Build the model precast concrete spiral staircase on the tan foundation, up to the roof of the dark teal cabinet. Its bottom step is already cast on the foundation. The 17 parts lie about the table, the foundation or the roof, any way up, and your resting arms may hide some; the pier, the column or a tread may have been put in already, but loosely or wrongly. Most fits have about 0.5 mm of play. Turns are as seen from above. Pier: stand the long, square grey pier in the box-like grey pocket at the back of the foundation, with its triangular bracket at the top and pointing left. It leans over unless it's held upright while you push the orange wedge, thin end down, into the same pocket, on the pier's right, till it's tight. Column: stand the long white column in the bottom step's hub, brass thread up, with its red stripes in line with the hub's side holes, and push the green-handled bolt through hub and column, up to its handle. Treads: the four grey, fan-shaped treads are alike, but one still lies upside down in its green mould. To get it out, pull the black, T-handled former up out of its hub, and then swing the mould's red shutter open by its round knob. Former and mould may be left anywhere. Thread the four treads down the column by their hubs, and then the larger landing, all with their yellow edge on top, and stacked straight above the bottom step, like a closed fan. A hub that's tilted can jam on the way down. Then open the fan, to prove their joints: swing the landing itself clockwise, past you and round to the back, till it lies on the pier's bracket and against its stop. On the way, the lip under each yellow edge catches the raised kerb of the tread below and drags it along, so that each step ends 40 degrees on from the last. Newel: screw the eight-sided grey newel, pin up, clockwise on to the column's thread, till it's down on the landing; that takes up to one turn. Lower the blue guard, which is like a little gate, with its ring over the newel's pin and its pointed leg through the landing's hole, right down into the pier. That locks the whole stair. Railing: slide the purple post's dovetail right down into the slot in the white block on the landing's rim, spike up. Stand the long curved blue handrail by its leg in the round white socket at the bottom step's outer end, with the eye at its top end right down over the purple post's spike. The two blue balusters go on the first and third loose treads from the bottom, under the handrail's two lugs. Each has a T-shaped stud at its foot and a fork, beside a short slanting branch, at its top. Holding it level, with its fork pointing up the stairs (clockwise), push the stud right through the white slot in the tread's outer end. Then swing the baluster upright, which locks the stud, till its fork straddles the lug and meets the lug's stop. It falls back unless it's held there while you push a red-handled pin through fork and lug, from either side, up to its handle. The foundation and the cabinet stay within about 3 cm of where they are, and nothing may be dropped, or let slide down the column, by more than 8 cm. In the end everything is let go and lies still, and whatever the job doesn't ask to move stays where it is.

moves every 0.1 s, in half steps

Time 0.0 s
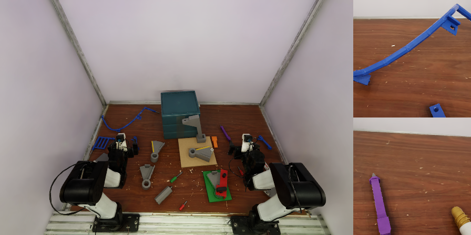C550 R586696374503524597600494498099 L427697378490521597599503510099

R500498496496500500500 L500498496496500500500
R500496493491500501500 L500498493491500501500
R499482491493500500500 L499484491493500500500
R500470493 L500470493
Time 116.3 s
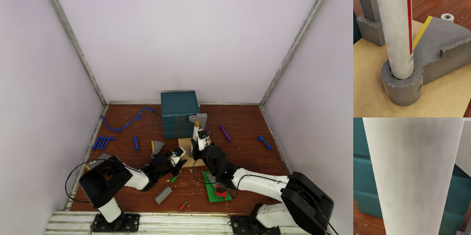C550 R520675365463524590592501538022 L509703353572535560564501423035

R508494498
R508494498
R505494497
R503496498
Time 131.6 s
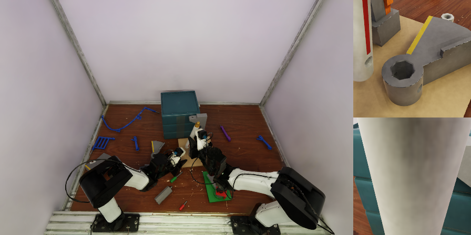C550 R516672367459512590591507540022 L509703353572535560564501423035

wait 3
R508510498496500493490
R512516497493500488490
R517520497491502485490
R523518495490502483490
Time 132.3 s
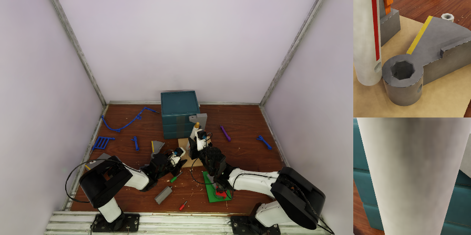C550 R517675366459516590591506540022 L509703353572535560564501423035

R526510496490502483490
R524506497491502485490
R524502497493502485490
R522500498493502485490
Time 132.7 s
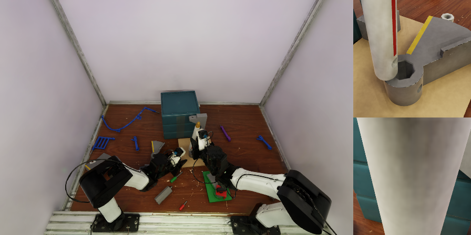C550 R519675366461521590592504540022 L509703353572535560564501423035

R520498497496502486490
R515498498498502489490
R510498496499502491490
R508498498499502494490
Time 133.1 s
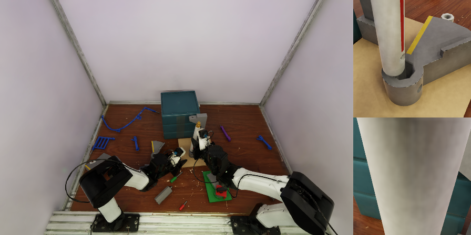C550 R520675366461523589592502539022 L509703353572535560564501423035

R508498498499502494490
R511498498500502493490
R508498498500502493490
R507498500
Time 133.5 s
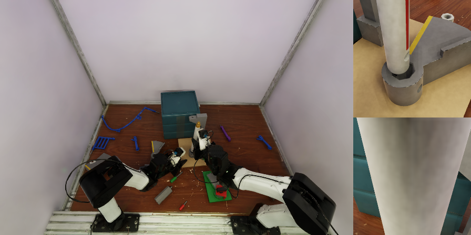C550 R521675366462524589592500539022 L509703353572535560564501423035

R506498501
hold
hold
hold
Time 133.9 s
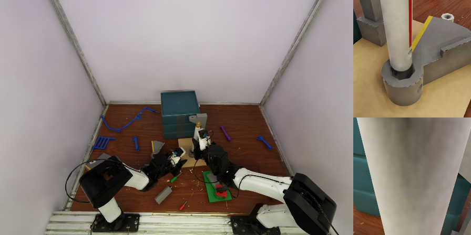C550 R521675366463525589592499539022 L509703353572535560564501423035

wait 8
R499498498499498503490
R498498497
R498498497
R496500498
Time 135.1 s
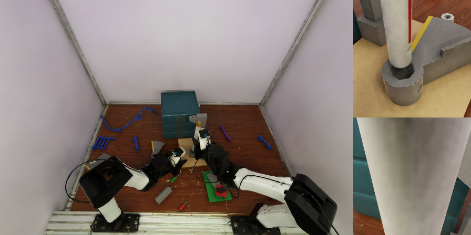C550 R521674366463524590592499538022 L509703353572535560564501423035

R496504498
R496504498
R496504498
R496504498
R496504498
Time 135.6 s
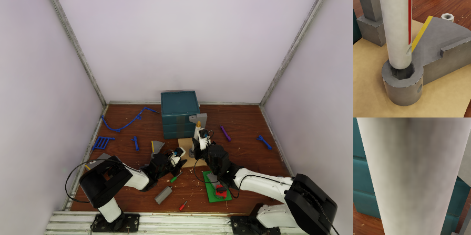C550 R521674366462524589592499539022 L509703353572535560564501423035

R499502498
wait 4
R501504502
R502508503503502501490
R500512504
